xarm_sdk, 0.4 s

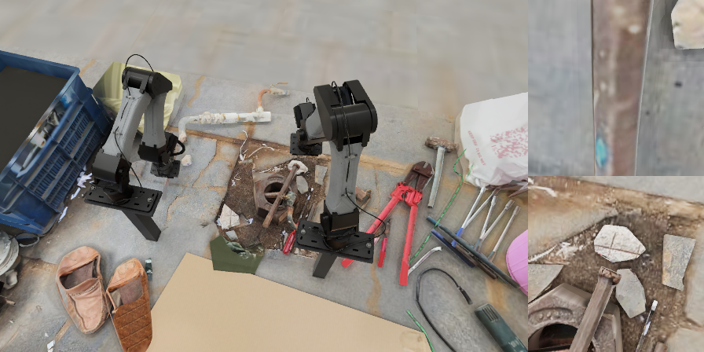R 333 -178 251, 43 8 -90, 17 -99 0, 39. L 243 330 54, 26 18 -95, 15 -98 -15, 18. Camera -349 -194 1192, 50 11 -86, 22 -98 0
right.set_servo_cartesian([332.5, -178.3, 251.3, -179.9, -25.6, 9.7])
right.set_gripper_position(358)
left.set_servo_cartesian([243.0, 329.6, 54.2, -171.1, -16.4, 6.0])
left.set_gripper_position(164)

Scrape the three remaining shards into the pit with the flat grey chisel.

right.set_servo_cartesian([332.5, -178.4, 251.1, -179.9, -25.6, 9.7])
right.set_gripper_position(366)
left.set_servo_cartesian([240.2, 332.2, 45.0, -170.2, -15.9, 5.8])
left.set_gripper_position(0)
